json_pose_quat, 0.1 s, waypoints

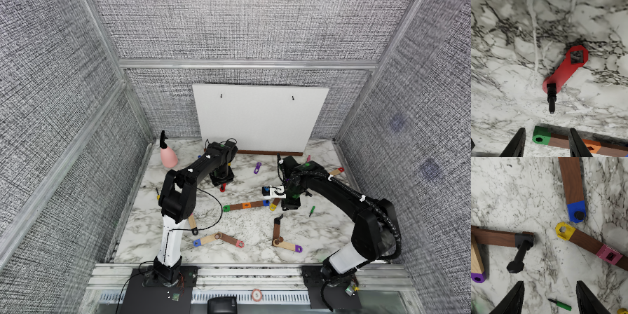R 257 -152 113, 2 13 -99, 100 -9 1, 52. L 368 122 82, 1 2 -100, 38 -93 -2, 43. Camera -124 59 886, 64 0 -77, 0 -100 0
{"right": {"position": [0.257, -0.152, 0.113], "rotation": [0.043, -0.736, -0.673, -0.051], "gripper": 0.052}, "left": {"position": [0.368, 0.122, 0.082], "rotation": [0.010, -0.981, -0.192, -0.007], "gripper": 0.043}}

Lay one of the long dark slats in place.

{"right": {"position": [0.258, -0.152, 0.114], "rotation": [0.045, -0.736, -0.673, -0.051]}, "left": {"position": [0.346, 0.124, 0.106], "rotation": [0.018, -0.999, -0.033, -0.030], "gripper": 0.044}}
